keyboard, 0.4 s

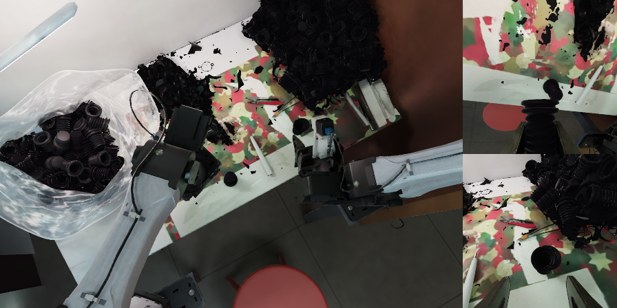R 189 723 265, -23 45 86, 97 3 25, 58. L -63 664 153, 15 98 15, 67 -22 71, 29. Camera 798, 0 96 29, 100 0 0

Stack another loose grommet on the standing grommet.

R> d1 x1 L> d28 f7 w8 k15 q9 l14 x4
